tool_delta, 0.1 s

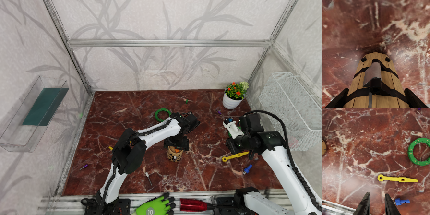R 326 706 355, -11 91 40, 93 -5 36, 21. L 79 810 380, 0 100 -1, 99 0 -13, 78. Camera 885, 0 78 63, 100 -1 0

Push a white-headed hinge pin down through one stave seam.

R511497499503506502499 L500500500500500500493
